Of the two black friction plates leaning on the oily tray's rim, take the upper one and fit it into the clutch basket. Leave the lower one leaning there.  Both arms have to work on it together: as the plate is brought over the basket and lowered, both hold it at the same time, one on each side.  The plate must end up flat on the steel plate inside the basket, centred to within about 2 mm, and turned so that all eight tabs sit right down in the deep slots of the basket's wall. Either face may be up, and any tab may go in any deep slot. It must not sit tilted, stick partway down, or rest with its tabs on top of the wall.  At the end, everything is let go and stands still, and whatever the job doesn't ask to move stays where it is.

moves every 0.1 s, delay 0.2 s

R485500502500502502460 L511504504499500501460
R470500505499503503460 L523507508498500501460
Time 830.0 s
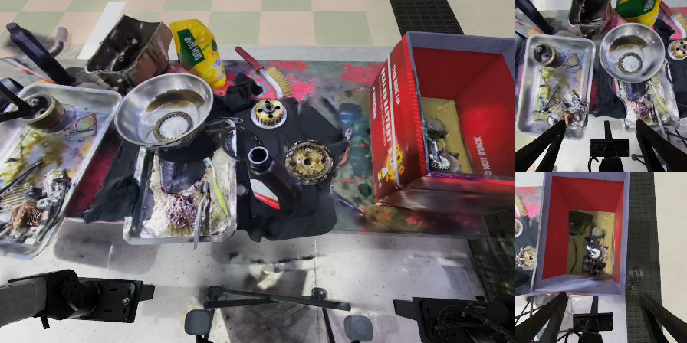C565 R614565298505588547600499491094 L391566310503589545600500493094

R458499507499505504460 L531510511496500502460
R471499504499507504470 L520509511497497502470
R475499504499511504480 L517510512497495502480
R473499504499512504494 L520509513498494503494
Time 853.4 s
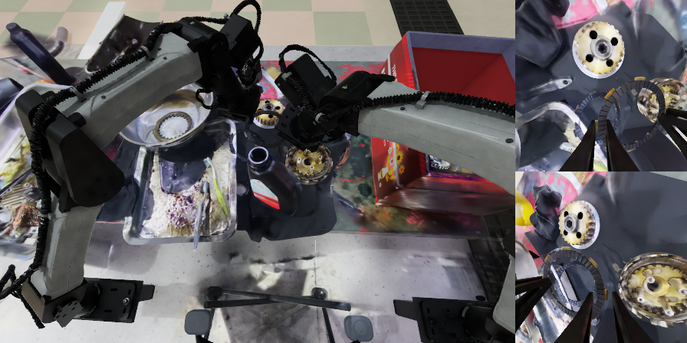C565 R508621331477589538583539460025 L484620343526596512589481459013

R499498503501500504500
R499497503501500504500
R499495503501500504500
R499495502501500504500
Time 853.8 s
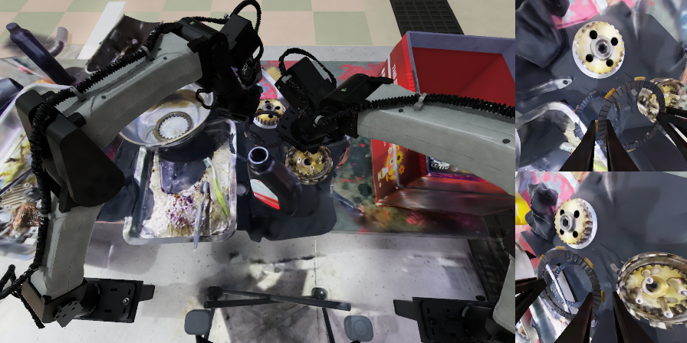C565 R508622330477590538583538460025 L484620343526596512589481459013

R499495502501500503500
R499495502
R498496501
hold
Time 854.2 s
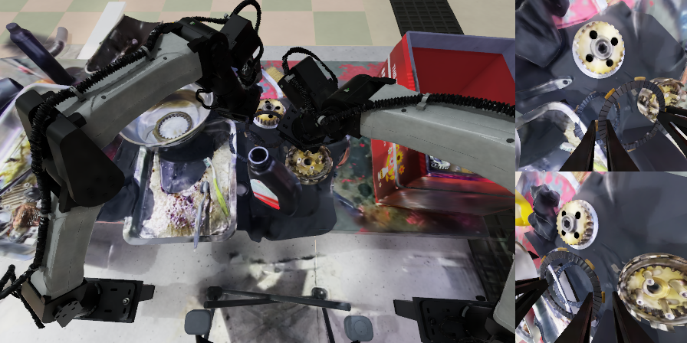C565 R508621331475589538582541460025 L484620343526596512589481459013

hold
hold
R500501500500500500495
R500501500500500499495
R500501499500500499490
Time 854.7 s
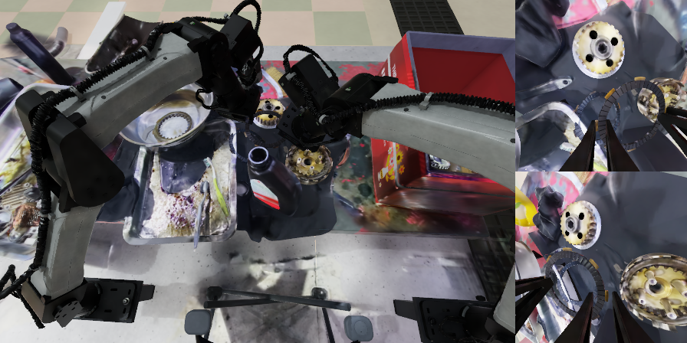C565 R508621331474588539582542461024 L484620343526596512589481459013

R500501499500500500490
R501501500500500500491
R500500500500500500494
R500500500500500500494
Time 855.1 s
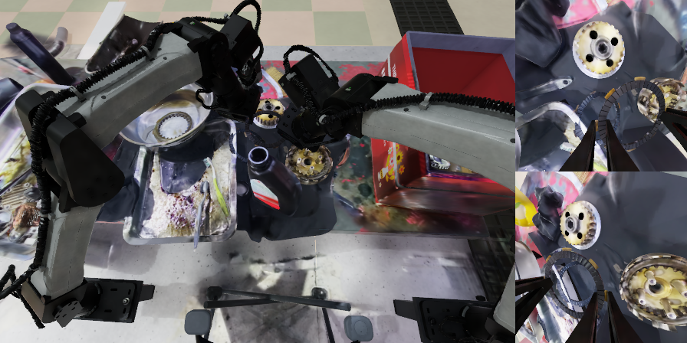C565 R508621331474588539582542461013 L484620343526596512589481459013

R500500500500500500495
R500500500500500500505
hold
hold
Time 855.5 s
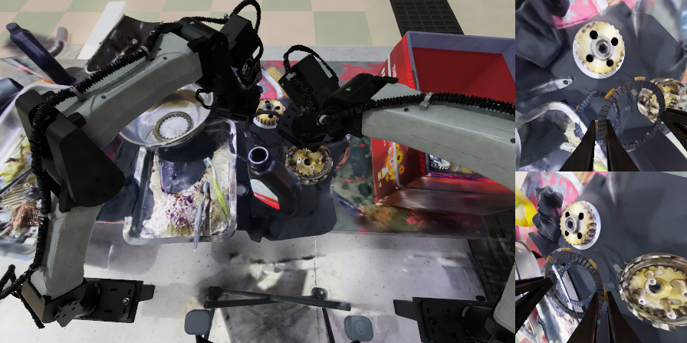C565 R508621331474588539582542460012 L484620343526596512589481459013

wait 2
R512504491499502498500 L513505493500503499500
R524507483499505497500 L526509487500505498500
R523507483499504497500 L525509487500505498500
R529510482498506495500 L531513486500505497500
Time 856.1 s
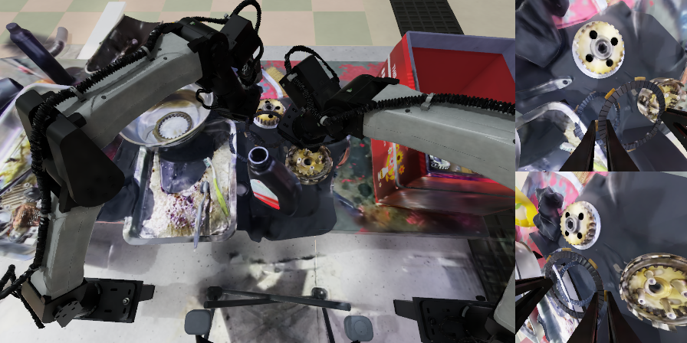C565 R509621330473588539581543460011 L485620342526596512589481458013

R530510483499506495500 L533515487499505496500
R525509486500505495500 L527513490499504497500
R529509484500506494500 L531513489499505496500
R528506486501506495500 L531510490501505496500
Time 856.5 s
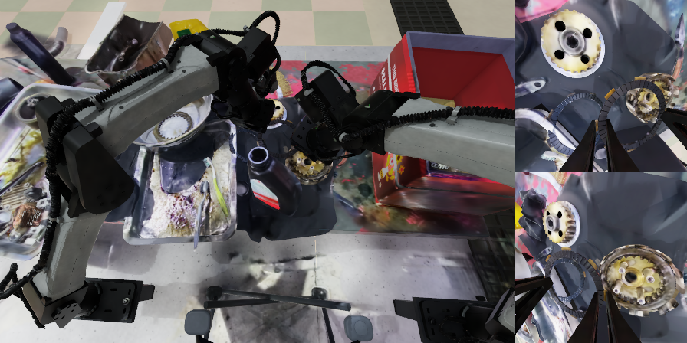C565 R517623323477590538580539455011 L494623336529595509586478453013

R525503488502506495500 L528507492501505496500
R524503489501505495500 L526506492501504496500
R521502493502505496500 L523506495501503497500
R520503493502504496500 L522507495501503497500
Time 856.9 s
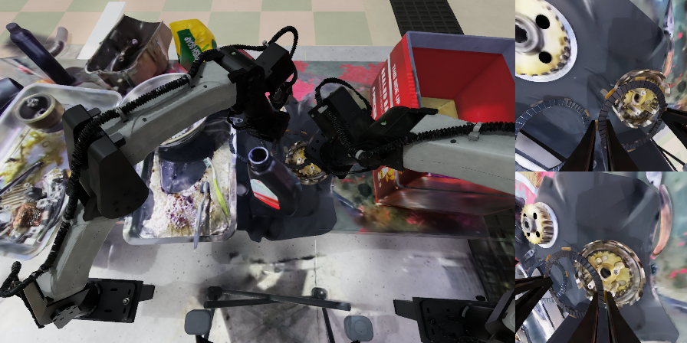C565 R524626317482591538579536450010 L502627332533594505582475449013

R518503494501504496500 L520506495501503498500
R515502495501503497500 L516505496501502498500
R510501498502503497500 L511503498
R509501498502502498500 L509504498
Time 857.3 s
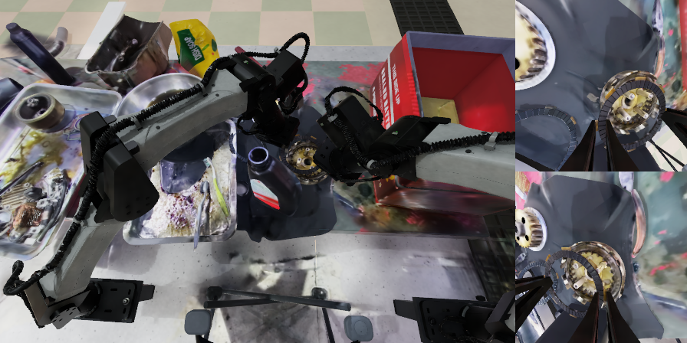C565 R530627314486591538578534447010 L508629329535594504580473446013

R509503499502502497500 L509506499
R510505499502501497500 L510507498
R509505500501501497500 L509507499
R508504501 L508507500
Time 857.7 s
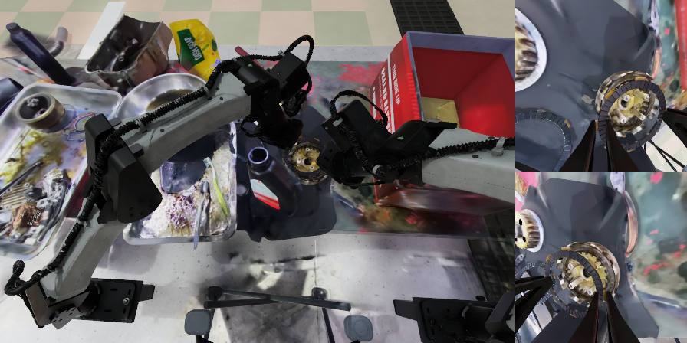C565 R531628313486591539577535446010 L510629328536593504579472446013

R507504502 L507506501
R506503502 L506505501
R505502502 L505504501
R504500502 L504503501
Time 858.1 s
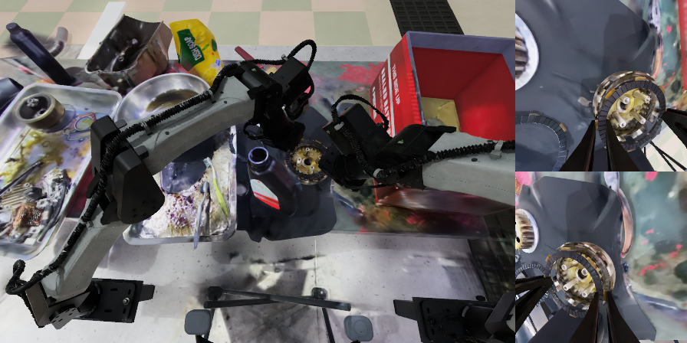C565 R533629312486591538577534446010 L511631327536593504579472445013

R504500502501500498505 L504503501
R504500502 L504503501
R504500502 L504503501
R503501501 L503503500
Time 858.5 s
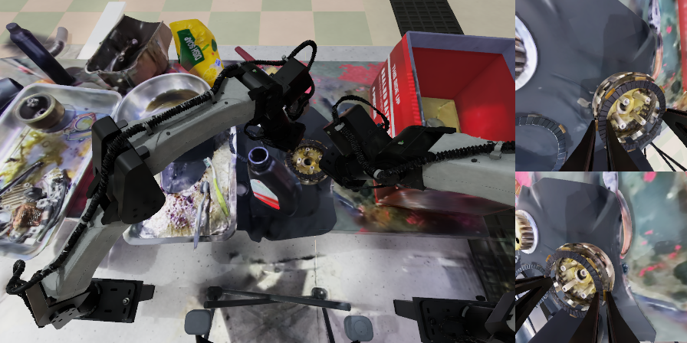C565 R533630312487591539577534446009 L511631328536593504579472446013

L502503500
L501502500
hold
hold
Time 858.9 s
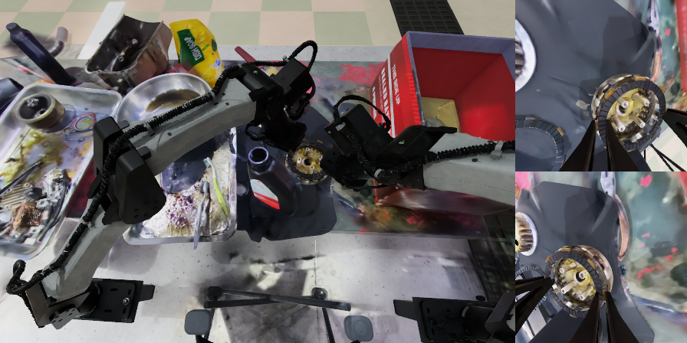C565 R534630312488591539577533446008 L512632328537593505579472446013

hold
hold
R498500500500500500514
R498500500500500500512
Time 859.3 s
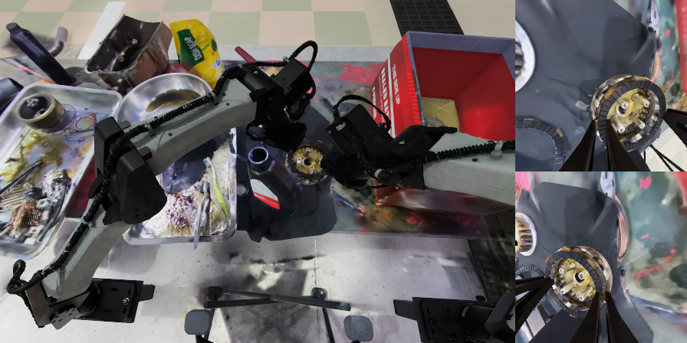C565 R534630313489591539577533446008 L512632328537593505579471446013

R498499500500500500507
L499498498
L499498498
L499498498
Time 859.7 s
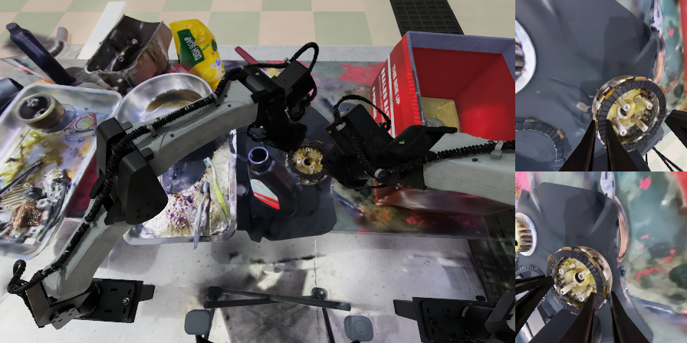C565 R534630313489591540577533446020 L512633328536593506580473446013

R499501501 L499498498
R498502502 L499498499
R498502502 L499498499
R498502502 L499498499
R498502502 L499498499
R498502502 L499498499
R499502502 L500498499
R499502502 L500498499
R499502501 L500498499
R499503501 L500498500
R500503500 L500498500
R500503500 L500498500
R500502499
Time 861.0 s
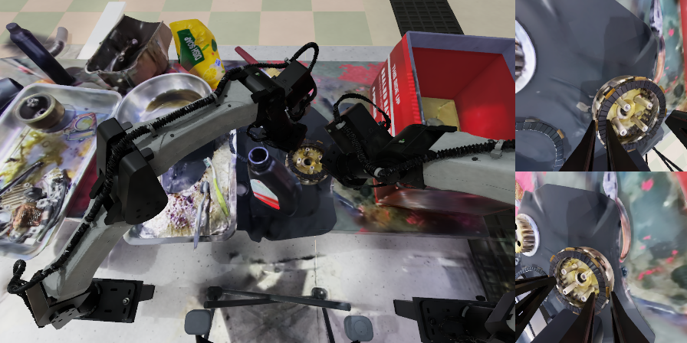C565 R534629313488591540577534446020 L512633328536593506580473446013

L500498499
L500498499
hold
hold
R500504499
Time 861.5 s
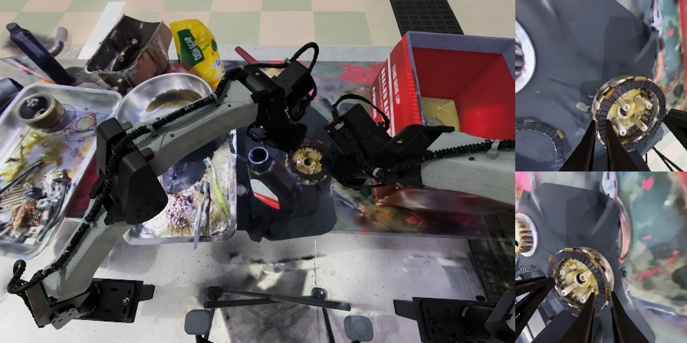C565 R534630313489591540577533446020 L512633328536593506580473446013

R500507499
R500506499
R501506498
R501505497
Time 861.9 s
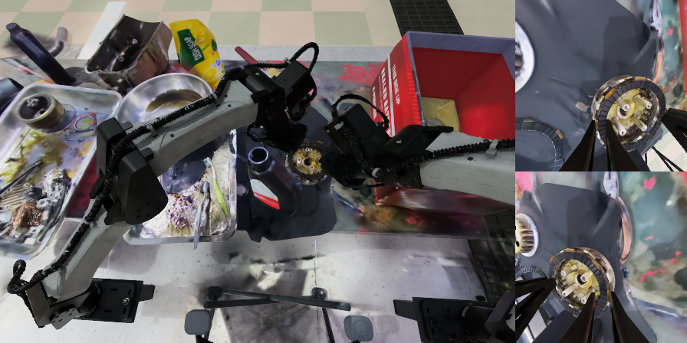C565 R534630314488591540577534446020 L513633328536593506579473446013

R501504497
R501504497
R501504497
R501504497
R501504497
R501503497 L500498501
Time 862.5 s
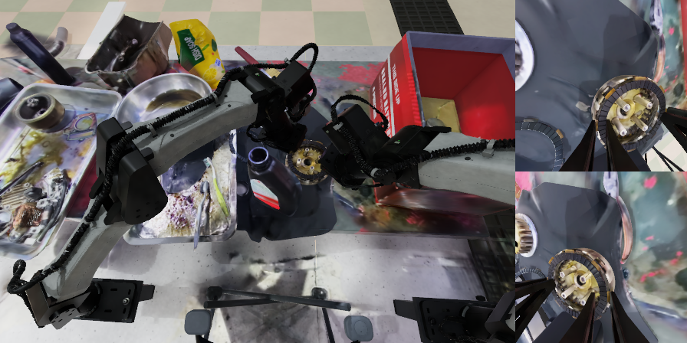C565 R534631314488591540577534446020 L512633328536593505579473446013

R502503497 L501498501
R502502497 L501497501
R502502498 L501497501
L501497502
